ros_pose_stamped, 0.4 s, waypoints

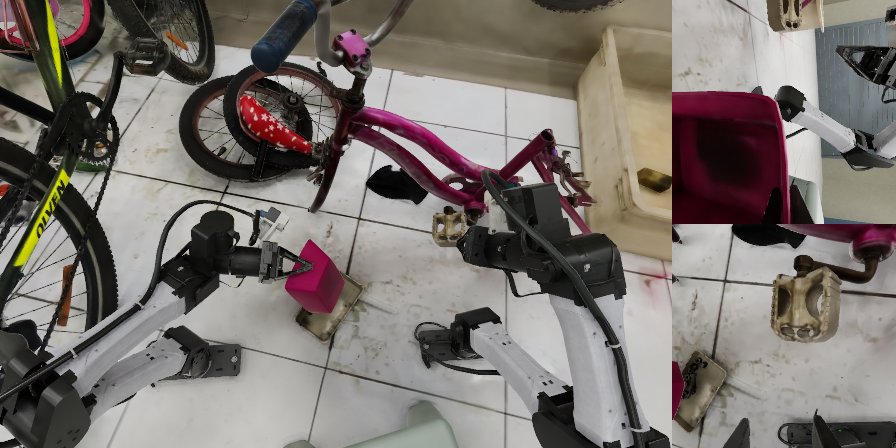R 139 -276 267, 50 13 -86, -13 -97 -22, 33. L 137 40 212, -6 -97 -23, -17 -22 96, 4. Camera -126 -6 877, 47 -3 -88, -6 -100 0
right_pose: {position: {x: 0.1391, y: -0.2762, z: 0.2670}, orientation: {x: -0.959, y: 0.090, z: -0.250, w: 0.093}}
right_gripper: {position: 0.0327}
left_pose: {position: {x: 0.1374, y: 0.0403, z: 0.2119}, orientation: {x: 0.780, y: -0.085, z: 0.027, w: 0.619}}
left_gripper: {position: 0.0035}

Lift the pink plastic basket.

right_pose: {position: {x: 0.1433, y: -0.2797, z: 0.2602}, orientation: {x: -0.963, y: 0.097, z: -0.239, w: 0.081}}
right_gripper: {position: 0.0326}
left_pose: {position: {x: 0.1863, y: 0.0732, z: 0.2061}, orientation: {x: 0.842, y: -0.118, z: 0.272, w: 0.451}}
left_gripper: {position: 0.0000}
